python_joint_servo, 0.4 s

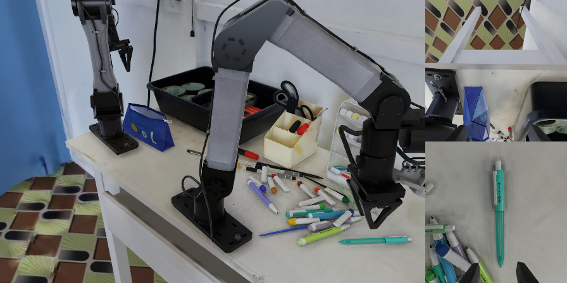R joints -49 95 65 -53 3 -11, 202 -468 65, 3 -11 -99, -61 -79 6, 37. L joints 61 88 74 -91 11 -33, 121 392 148, 2 -31 -95, 99 11 -1, 60. Camera -363 -685 530, 55 67 -50, 77 -63 0
right.servo_j([-0.852, 1.661, 1.130, -0.921, 0.058, -0.195])
right.gripper.move(0.037)
left.servo_j([1.061, 1.528, 1.289, -1.585, 0.186, -0.583])
left.gripper.move(0.060)

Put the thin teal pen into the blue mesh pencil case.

right.servo_j([-0.877, 1.785, 1.214, -0.889, 0.015, -0.243])
right.gripper.move(0.032)
